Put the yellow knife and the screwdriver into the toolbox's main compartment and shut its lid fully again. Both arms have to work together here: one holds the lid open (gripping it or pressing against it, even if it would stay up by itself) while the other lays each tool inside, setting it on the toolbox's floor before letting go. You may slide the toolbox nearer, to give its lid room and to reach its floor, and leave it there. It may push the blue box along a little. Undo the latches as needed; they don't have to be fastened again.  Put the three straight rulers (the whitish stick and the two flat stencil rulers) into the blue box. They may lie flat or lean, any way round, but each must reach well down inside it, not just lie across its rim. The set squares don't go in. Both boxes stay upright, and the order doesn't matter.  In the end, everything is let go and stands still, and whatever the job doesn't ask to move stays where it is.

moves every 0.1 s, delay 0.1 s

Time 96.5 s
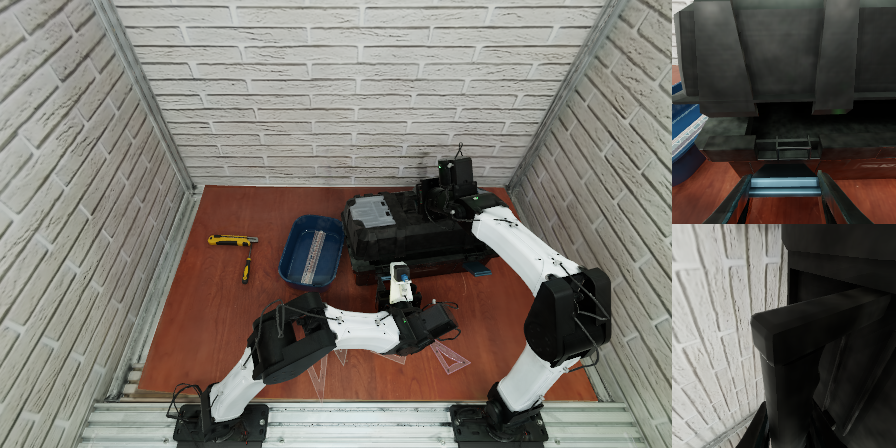C552 R558666402475562574510578438022 L538693354487528595599501513048

R500509500
R500509500
R500509500
R500509500
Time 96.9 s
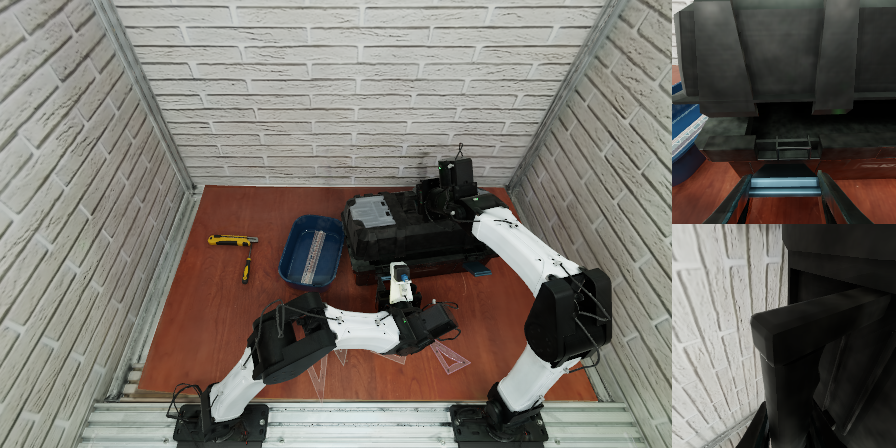C552 R558666402475562575510578439022 L538693354487528595599501513048

R500509500
R500509501
R500509501
R500509501
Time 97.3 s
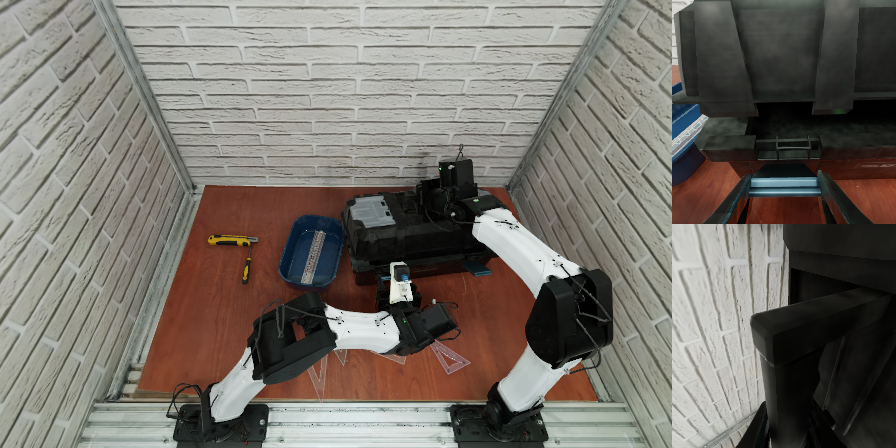C552 R558666402475561575509579439022 L538693354487528595599501513048

R500509501
R500508501
R500508501
R500508501
R500508501
R500508501
R500508501
R500507501
R500507501
R500507501
R500507501
R500507501
R500507501
R500506500
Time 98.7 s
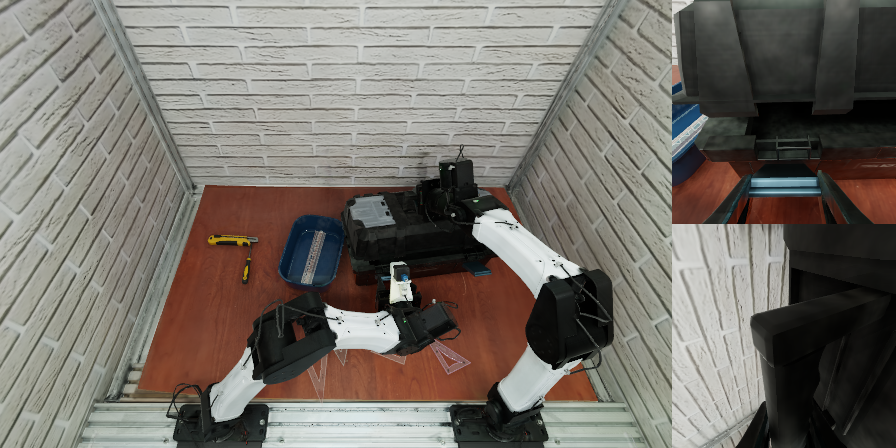C552 R558666402475560576509579440022 L538693354487528595599501513048

R500506500
R500506500
R501506500
R501506500
R500506500
R501506500
R501506500
R501506500
R501505500
R501503501499501500540
R501500501499501500540
R504494493496501499540
R509496481490501497528
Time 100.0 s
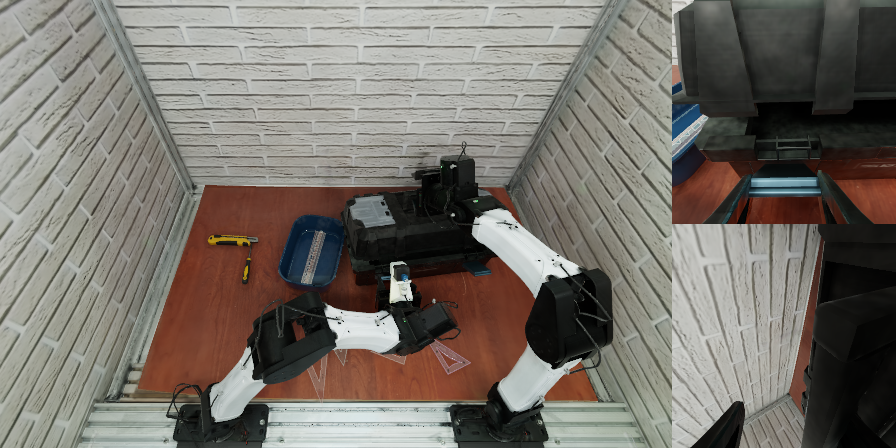C552 R556661405472553580507584447064 L538693354487528595599501513048

R516487467490501496520
R522482453489502496507
R528481443492503496500
R534481441496504496500
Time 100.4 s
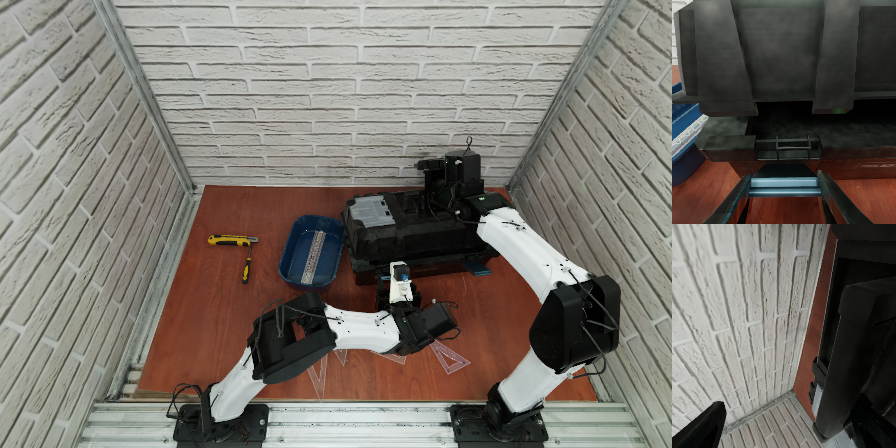C552 R557653402471550581506586449088 L538693354487528595599501513048

R534497444494505495500
R533515449491505494500
R532525453490505494500
R533527454490505493500
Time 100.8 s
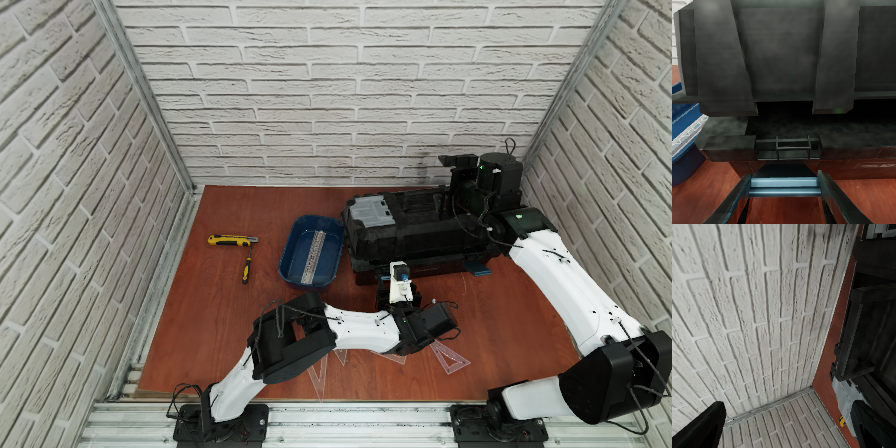C552 R565639390473539588501592460088 L538693354487528595599501513048

R535524453493506493500
R535522453495506494500
R531527457494505494500
R532538463494505494500
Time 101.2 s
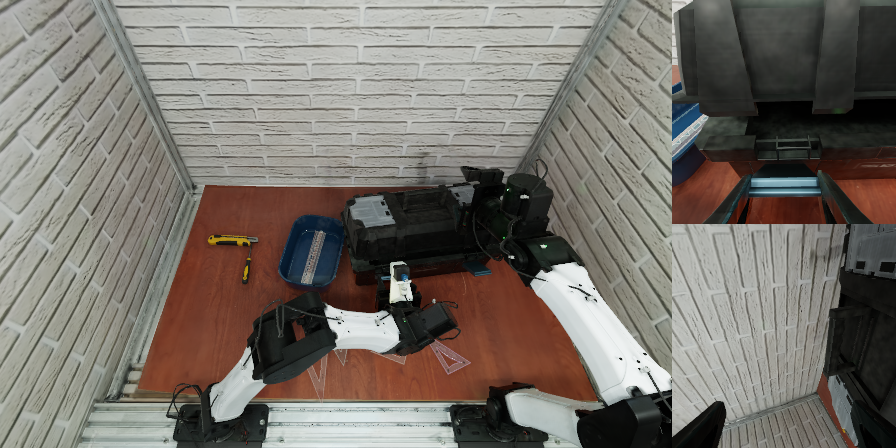C552 R575636379479531593499595468088 L538693354487528595599501513048

R532549468495504494500
R531557471495504494500
R527561476495504495500
R522559482497503496500
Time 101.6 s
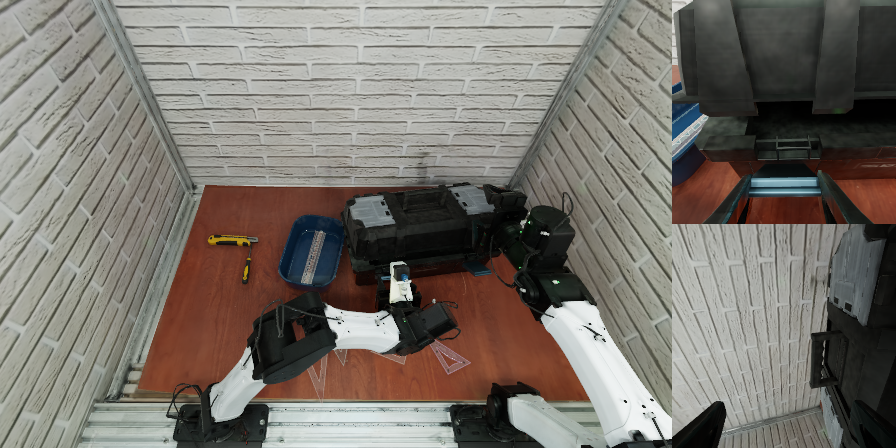C552 R585643371486523596499597476088 L538693354487528595599501513048

R521561485498503496500
R515549489495502496500
R514547490496501497500
R515545491498501497500
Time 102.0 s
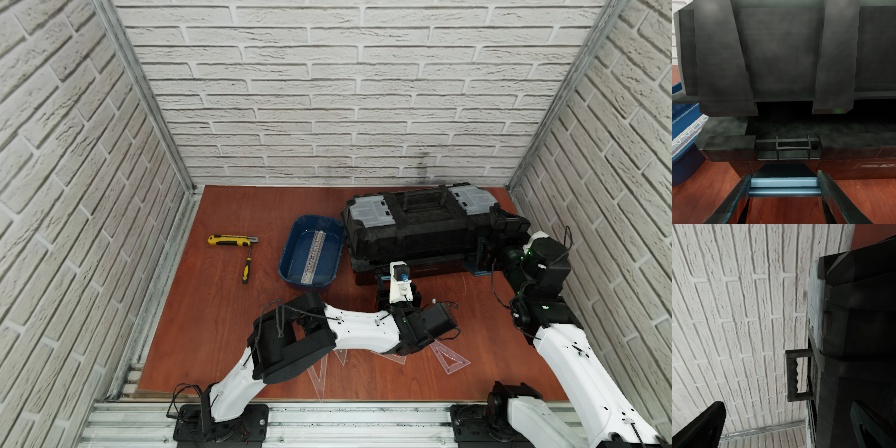C552 R592654368490516598499599483088 L538693354487528595599501513048

R517555490496502497500
R514554491493502498500
R508546496493501498500
R506542499493501498500
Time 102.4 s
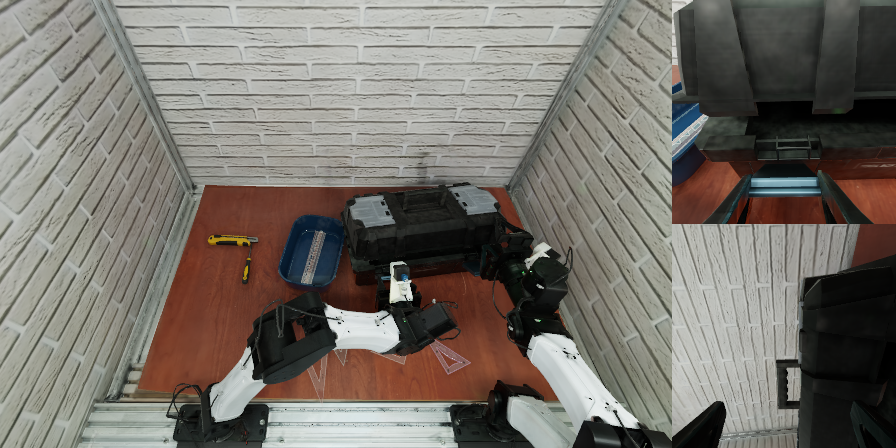C552 R597662367492509599500600491088 L538693354487528595599501513048

R504544501491501499500
R505544500489501499500
R504539498488501499500
R504537498488501499500
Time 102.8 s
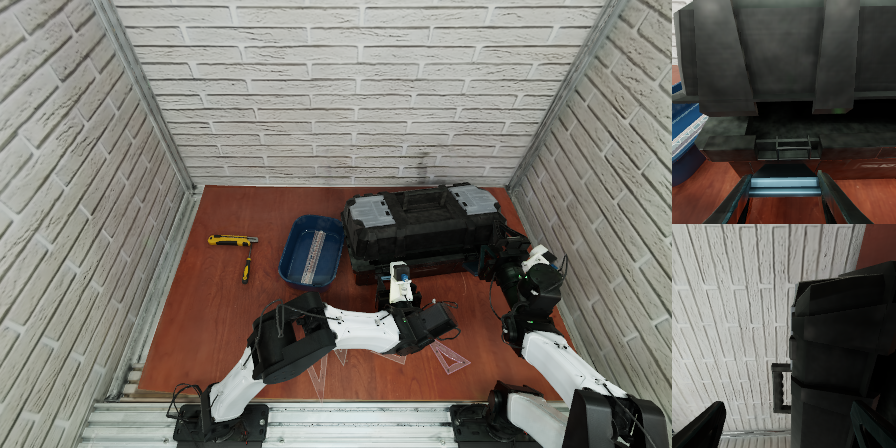C552 R597665368492504600501600496088 L538693354487528595599501513048

R502540499487501500500
R502545500485501500500
R502548500484502500500
R502546499484502500500
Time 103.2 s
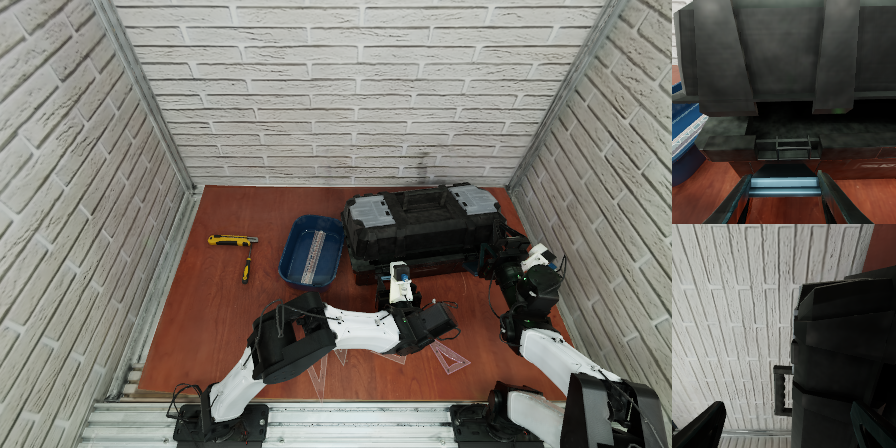C552 R598666370492501600501600499088 L538693354487528595599501513048

R502543498484502500500
R502541496484501500500
R502540496483501500500
R502542495483501500500
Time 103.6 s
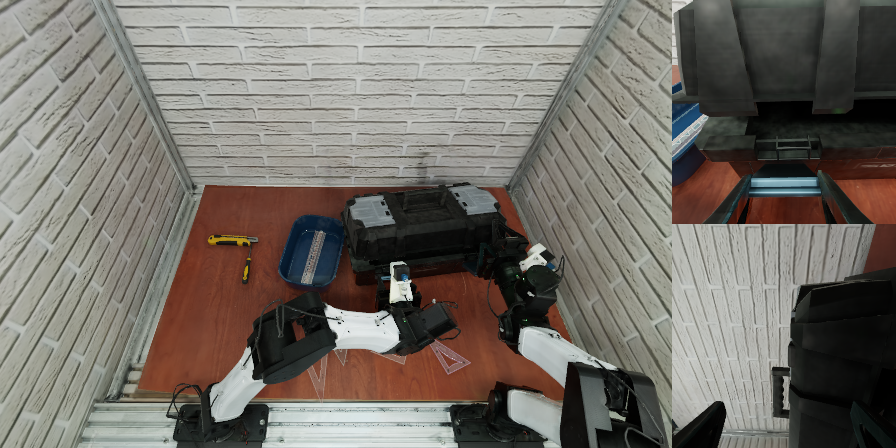C552 R598666370492500600502600501088 L538693354487528595599501513048

R502543496482502500500
R502543496482502500500
R502542496482501501500
R502540496483501501500
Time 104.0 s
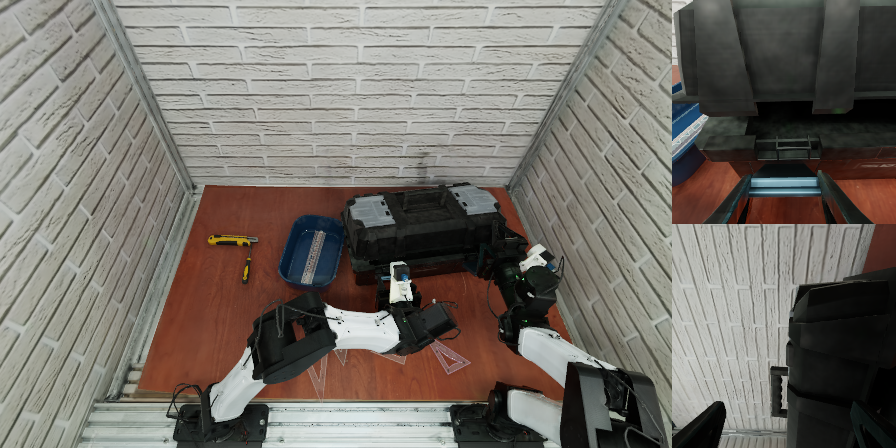C552 R598667370492501600503600499088 L538693354487528595599501513048

R501536497484501502500
R500530498487501502500
R501524498489501502500
R501519498491501501500
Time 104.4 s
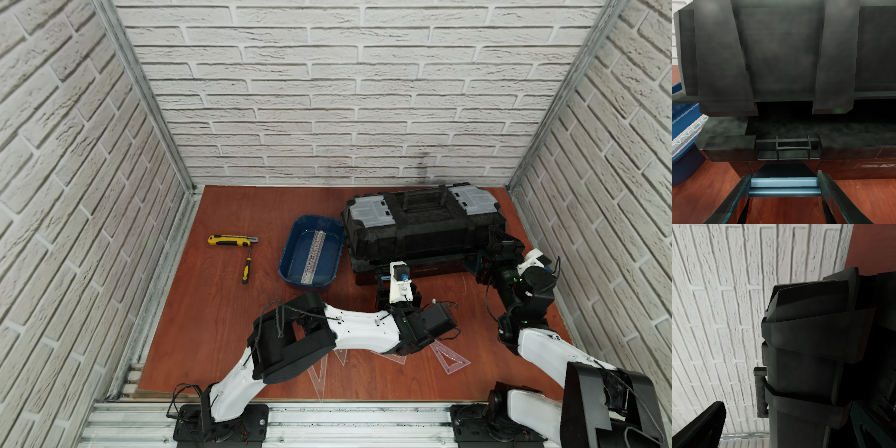C552 R598673370493508599502600492088 L538693354487528595599501513048

R501515498493501501500
R500509499496500501500
R500504499
hold
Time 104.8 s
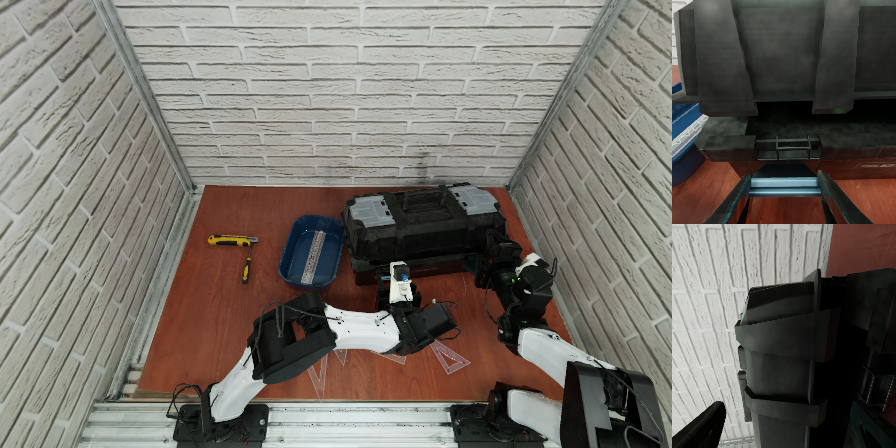C552 R598677369493515599501599485088 L538693354487528595599501513048

hold
hold
R499498500
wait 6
R499499505
R499499509
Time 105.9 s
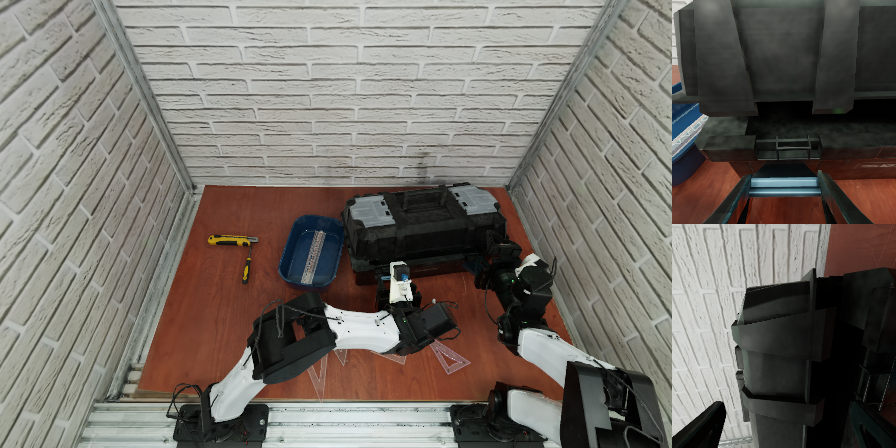C552 R598677369493515599501599485088 L538693354487528595599501513048

R499500518
R499496526
R498489532504500499500
R498483533506501499500
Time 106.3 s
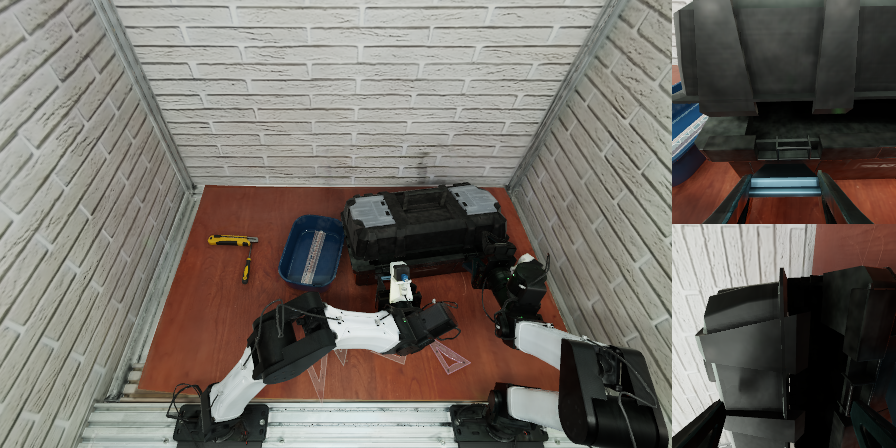C552 R598683373492521598501598479088 L538693354487528595599501513048

R499473526506502499500
R500469520504502499500
R500460518502502499500
R500455516
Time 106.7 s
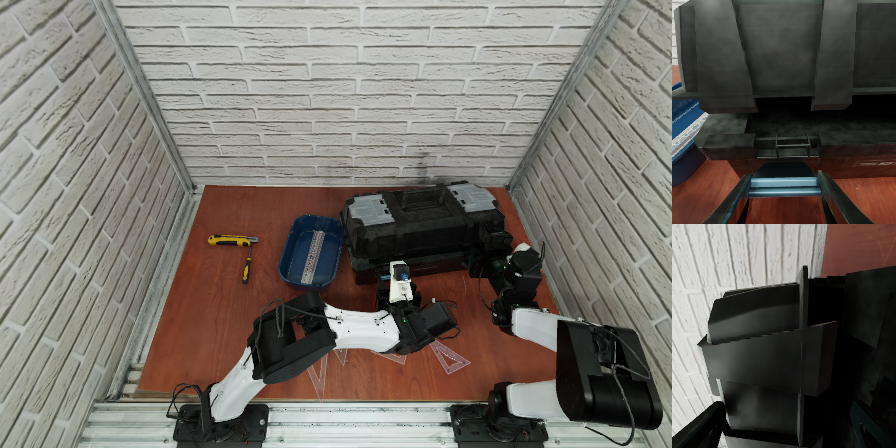C552 R597679379492518598501598482088 L538693355487528595599501513048

R499457513499501499500
R499466512496501500500
R499460515497501499500
R498451518
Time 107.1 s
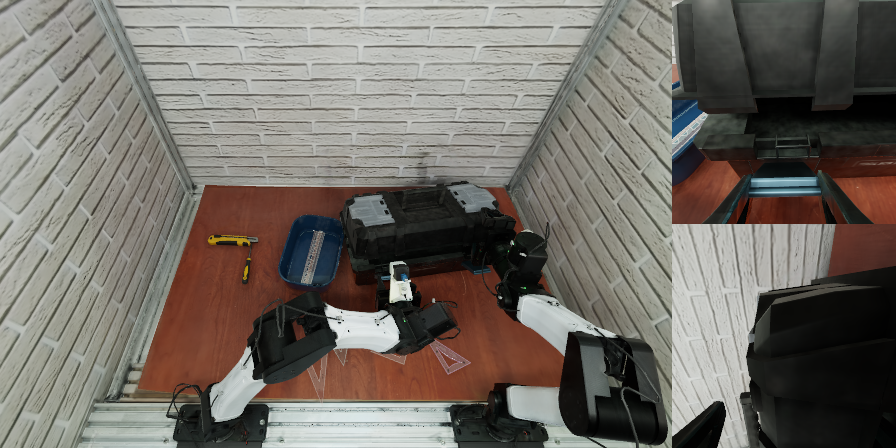C552 R597673383492525597501597475088 L538694355487528595599501513048

R497442520504501498500
R496435523508501497500
R496430526510500497500
R496431528511500498500
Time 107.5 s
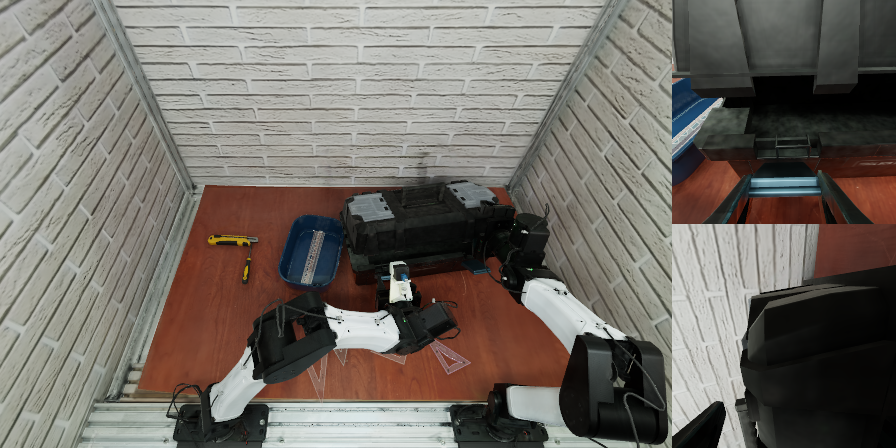C552 R597669386493536593501593464088 L538694355487528595599501513048

R496435529511500498500
R496436529512500498500
R496438529512501498500
R496438529512501498500
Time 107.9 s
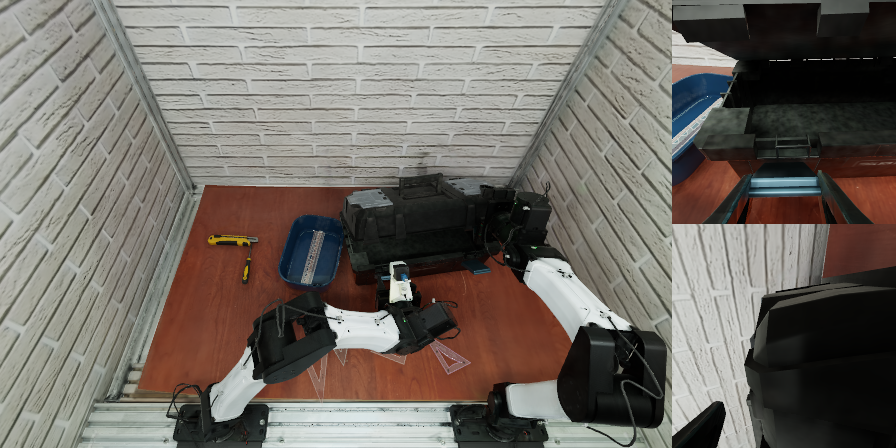C552 R596662392492539592501592461089 L538694355487528595599501513048

R496440529512501498500
R496443529511501498500
R496445529510501498500
R497448529509501498500
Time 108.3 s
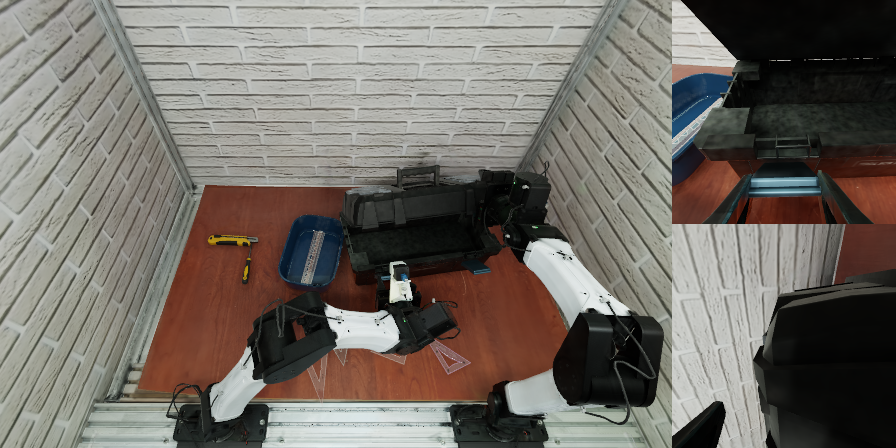C552 R595655398492540592502592460089 L538694355487528595599501513048

R497451529509501498500
R497454528509501498500
R497457528508502498500
R497458528507502498500
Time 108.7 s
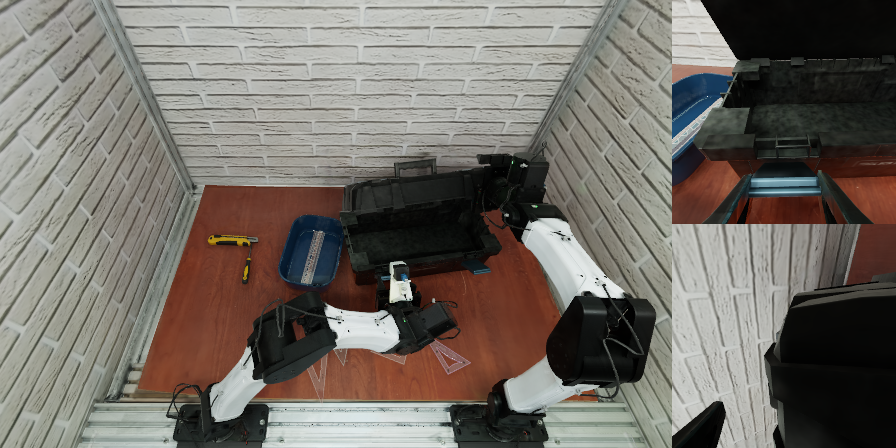C552 R594650406492541591503591459089 L538694355487528595599501513048

R497460529507502498500
R497461528507502498500
R497464528506502498500
R497466528506502498500
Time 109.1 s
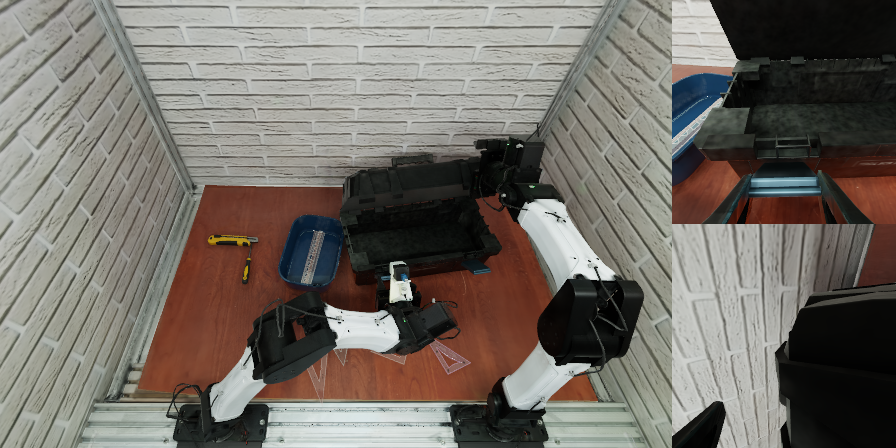C552 R593645413492542590504591458089 L538694355487528595599501513048

R497468528506502498500
R498471528505502499500
R498473528505502499500
R498474528506502499500
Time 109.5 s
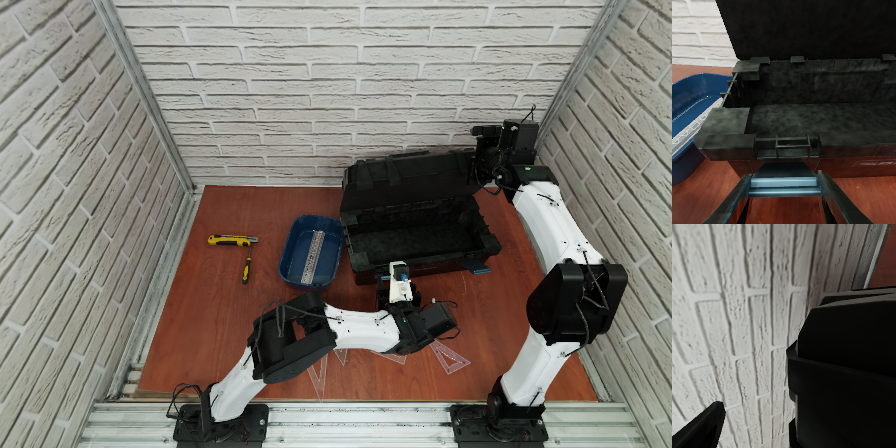C552 R592642422492544590504590457089 L538694355487528595599501513048

R498477525506502499500
R498479523506502499500
R500486509506502499500
R502493497506502499500
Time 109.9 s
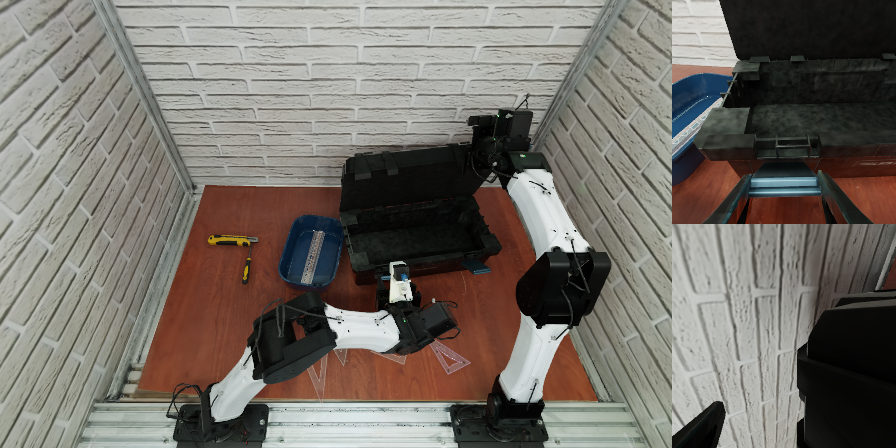C552 R591641428492543590504590457089 L538694355487528595599501513048

R503499487506502499500
R503498481505502499500
R504487482507502499500
R504475489509502499500
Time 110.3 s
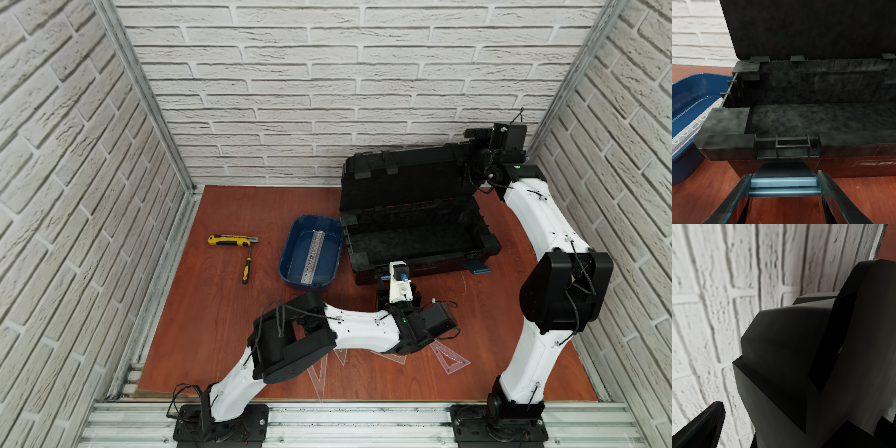C552 R591649425492546588504589454089 L538694355487528595599501513048

R504475491509502499500
R504480492508502499500
R504487490506502499500
R504489491505502499500
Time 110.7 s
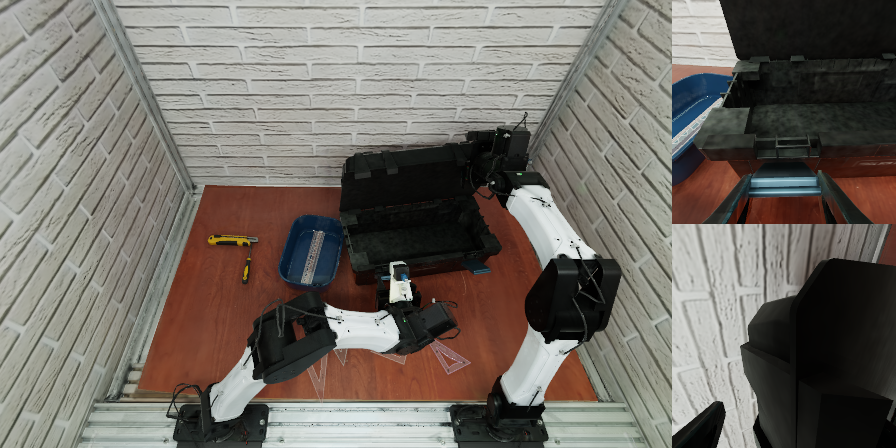C552 R591648422492542590505591458089 L538694355487528595599501513048

R504487491505502499500
R504486491505502499500
R504485491505502499500
R503483494505502499500
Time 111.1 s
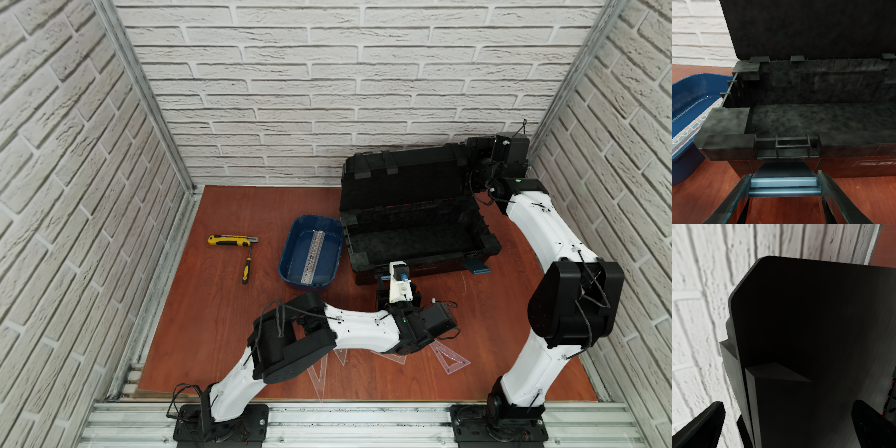C552 R591651420492543590505590458089 L538694355487528595599501513048

R503482496505502499500
R503482497505502499500
R504483497505502499500
R504483497504502499500
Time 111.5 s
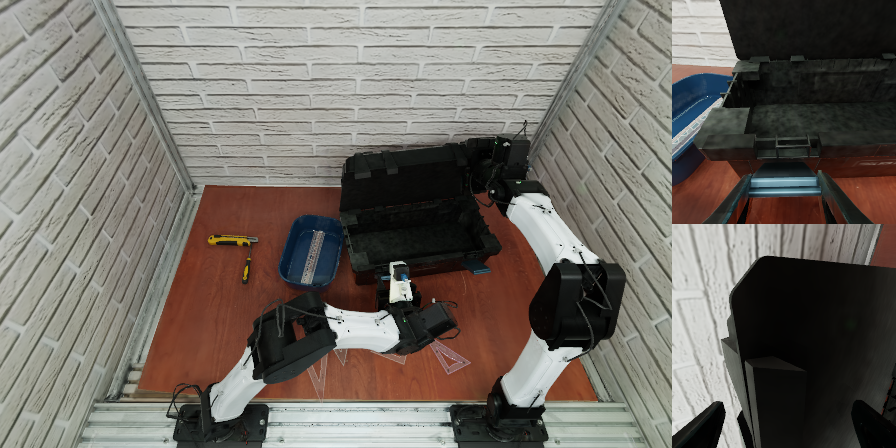C552 R591650420492542590505591458089 L538694355487528595599501513048

R504483497504502499500
R503484497504501499500
R503488498503501499500
R502494500
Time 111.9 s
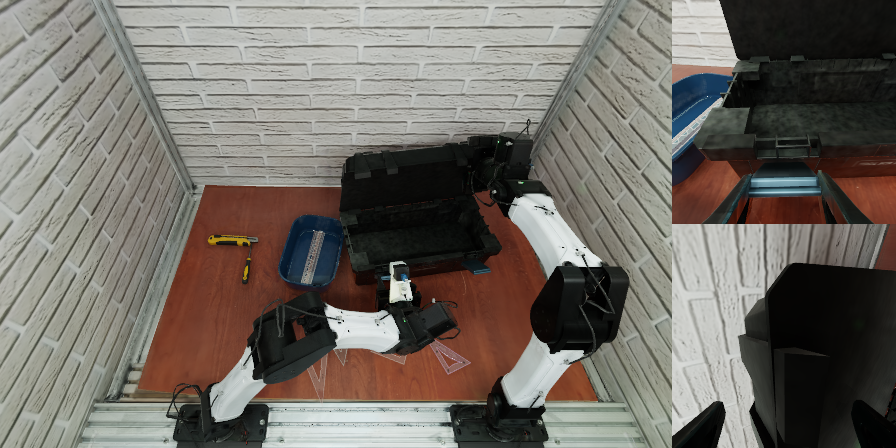C552 R591647419493539592505592461089 L538694355487528595599501513048

hold
R501502501
R501502501
R500502501
R500502501
R500502501
R500502501
R500502501
R500502501
hold
R499502499502499501495 L500500500500500501514
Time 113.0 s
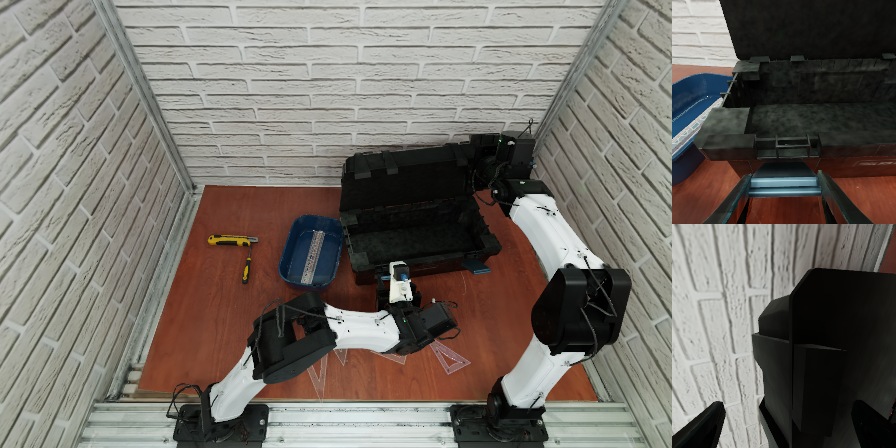C552 R591646418494538592505592462089 L538694355487528595599501513048

R498502497505498501495 L500500500500500500509
R498503496505498501491 L502497491
R497502496503498501491 L500496486
R496492496504498501491 L491488481496502502500
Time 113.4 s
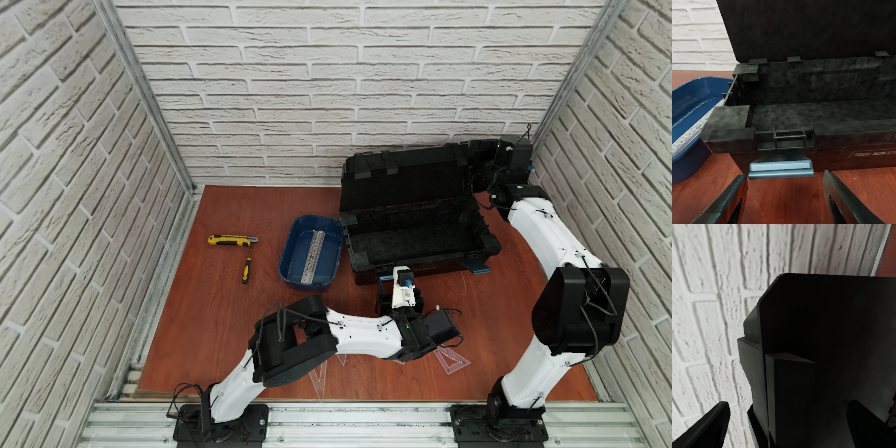C552 R592649419494537593505593463079 L539693351488526596599505512057

R496488497504498501491 L483480477494506506500
R496490496503498501491 L479481484494505506500
R496492496503498501491 L471479490492507509500
R497493496502499501491 L469484492490509513500
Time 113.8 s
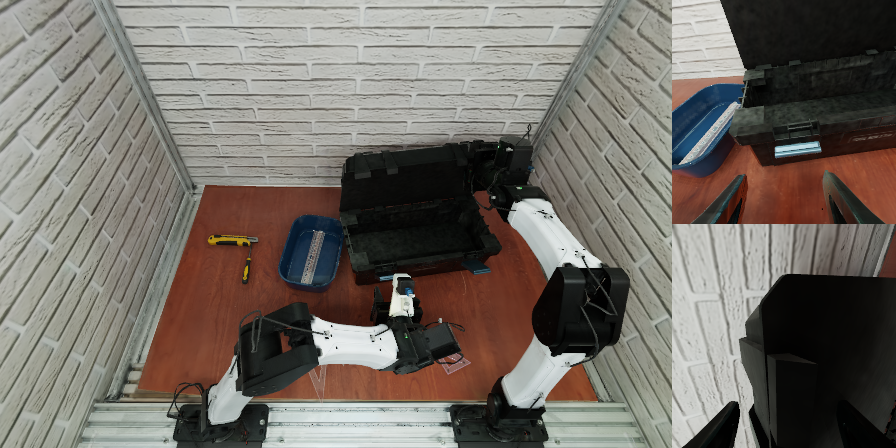C552 R592648419494536593505593465066 L535686343491527596599510506057

R498497497501499501491 L474494494490508513500
R498501499500500501491 L477492493489510513500
R499504500499500501491 L476492492488512515500
R500504500499500500491 L478498493488510513500
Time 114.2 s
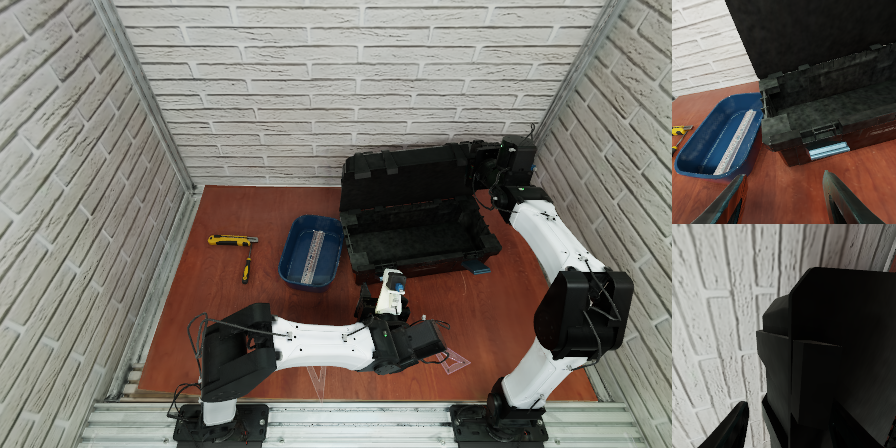C552 R591645418493533594505594467053 L526679340494530595597524499057

R500503500499500500491 L477493492488511514500
R500503500499500500491 L475492491487512515500
R500502500499500500491 L478499492488510514500
R500502500499500500491 L473497493488511514500
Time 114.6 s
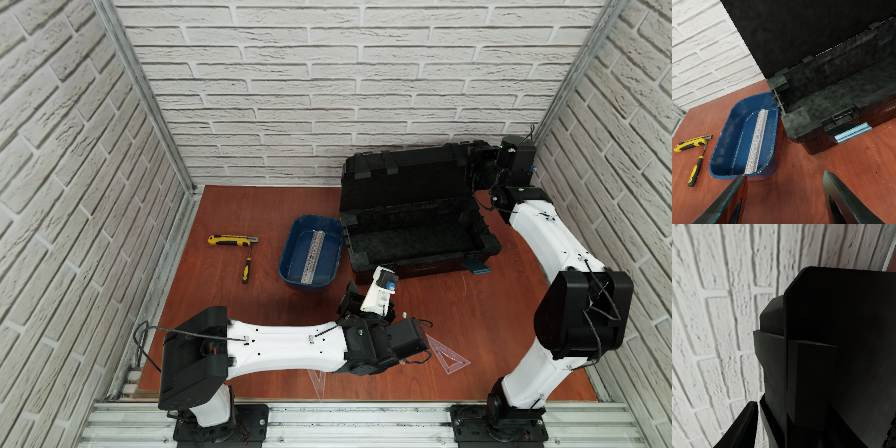C552 R591646418493533594505594467039 L518672337498536593592537488057

R500502500499500500491 L469499495487513516500
R500502500499500500491 L473504497488511514500
R500502500499500500491 L470504503487512512500
R500502500499500500491 L468508508486513511500
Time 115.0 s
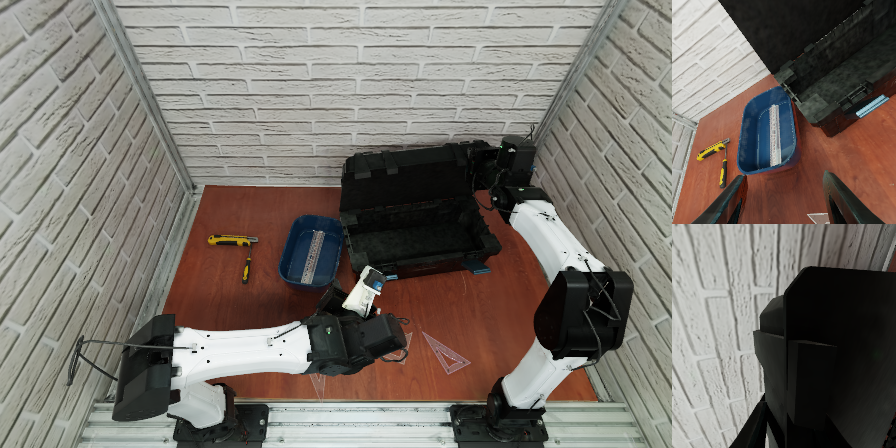C552 R591646418493533594505594467026 L509667335503542591584548476057

R500502500499500500491 L471513508487512510500
R500502500499500500491 L474513512488513506500
R500502500500500500492 L478516516488514504500
R500502500499500500493 L483518516489513502500
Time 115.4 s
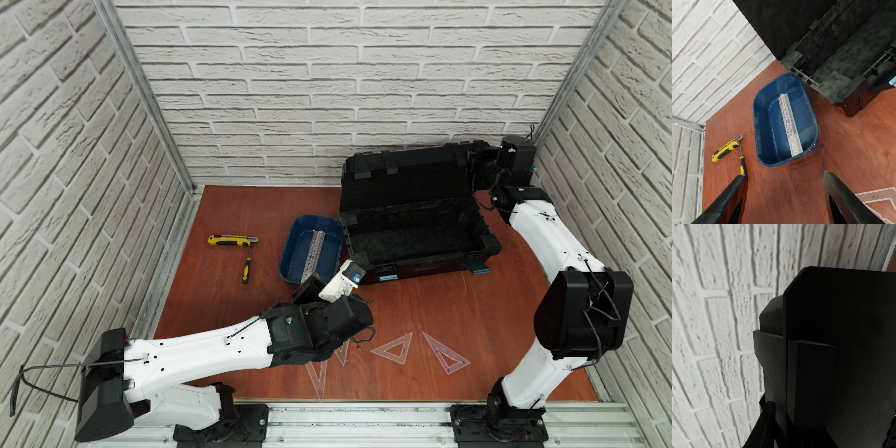C552 R591646418493533594505594467016 L496668338504550587576555465057

R500502500500500500495 L486516518490513499500
R500502500500500500495 L490516520490515497500
R500502500499500500506 L486518524490515495500
L486517525491515494500
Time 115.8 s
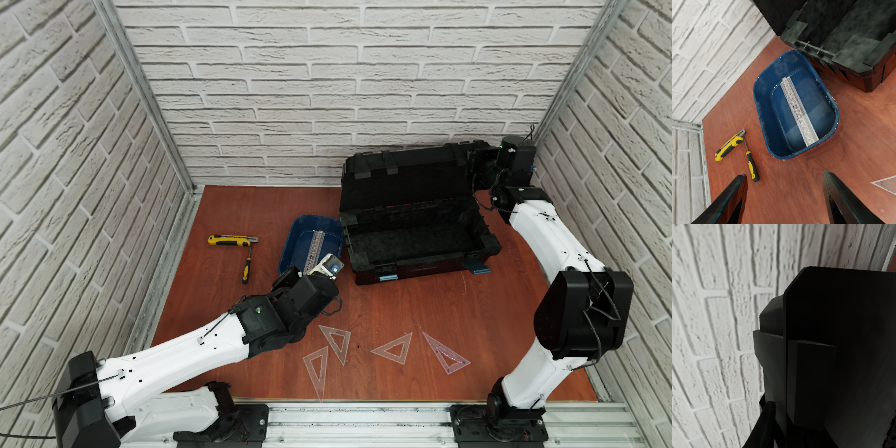C552 R591646418493533594505594467016 L485673345505558581570556456057

L489515525492517493500
L491513525493518493500
L490512526493519492500
L491511527494519492500
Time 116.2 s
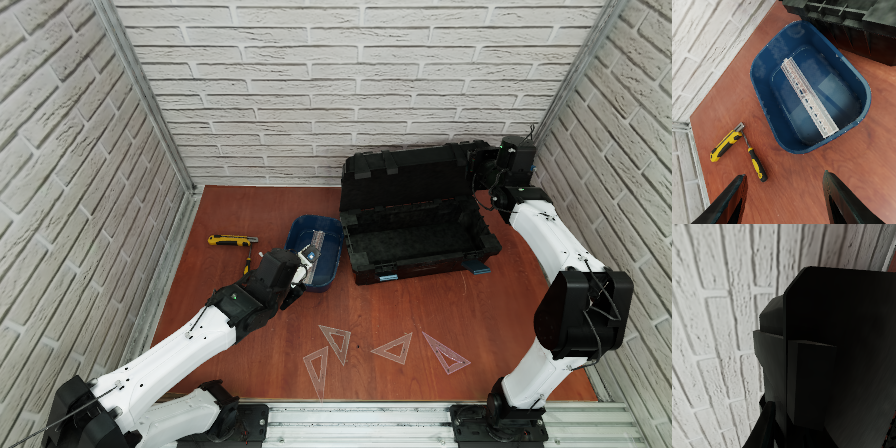C552 R591646418493533594505594467016 L473678353509566574567551446057

L490513528494520492500
L491514529494520492500
L500505522498518492500
L500498525500517491500
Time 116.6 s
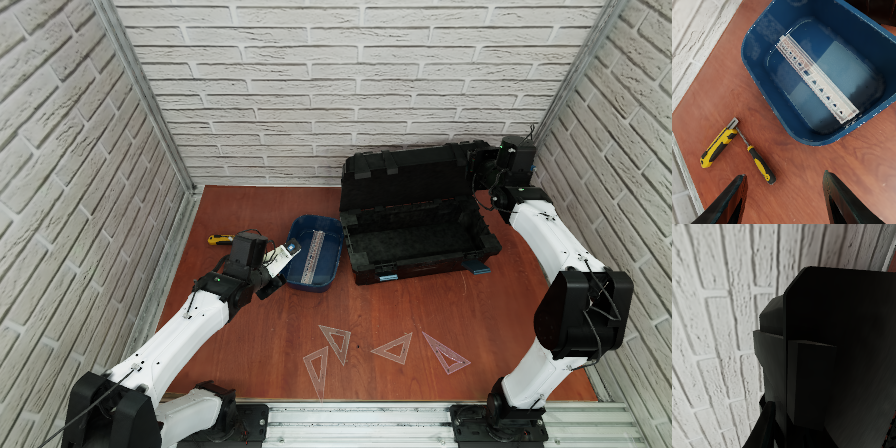C552 R591646418493533594505594467016 L463686359514575565562544435057

L496494529501517491500
L488495534500515491500
L484500533499515492500
L485503530498517491500
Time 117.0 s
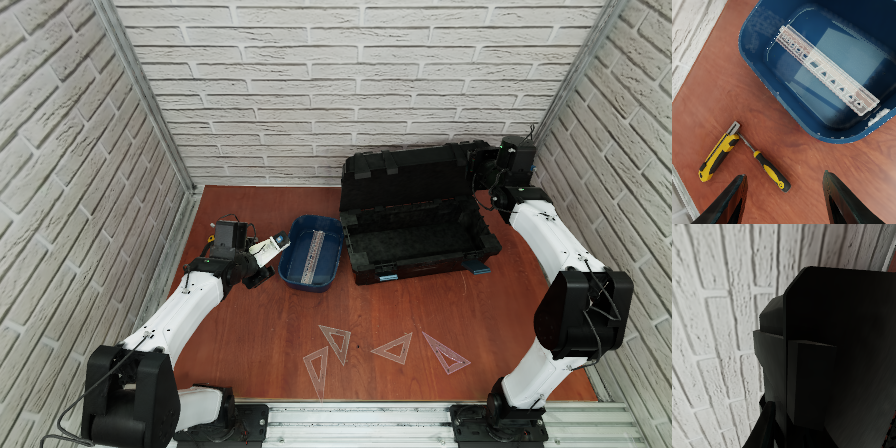C552 R591646418493533594505594467016 L456689367520578560556540428057

L486504527498516491500
L484505527498515491500
L483505527497515492500
L485504524498514492500
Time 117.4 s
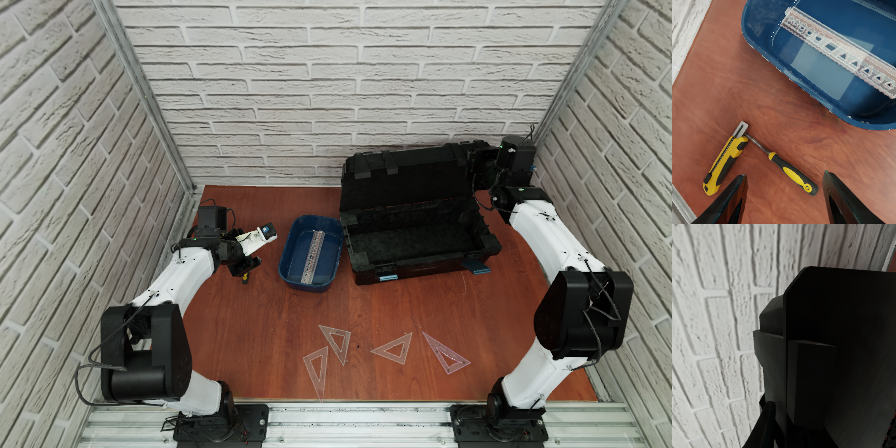C552 R591646418493533594505594467016 L448692375526581552549536420057

L483506524497514491500
L481508523496514491500
L484506520497512491500
L482508520496511491500
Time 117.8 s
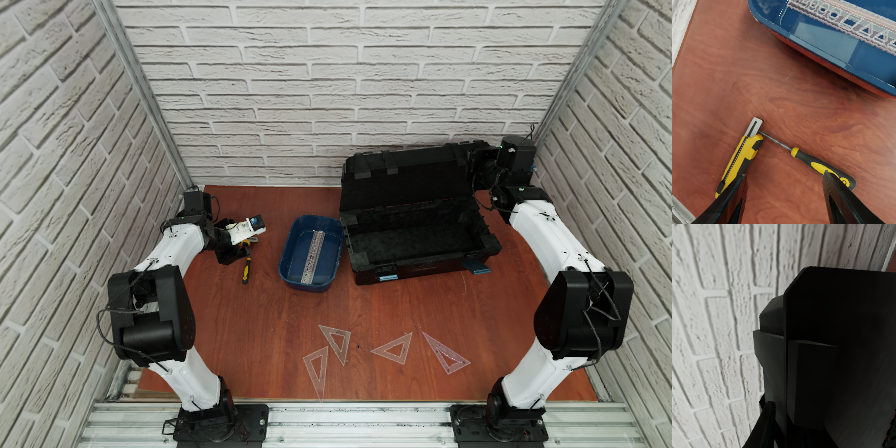C552 R591646418493534594505594467016 L439695384530584545541531414057

L482509519495511490500
L485508518496509490500
L482511517496509490500
L482512514495509489500
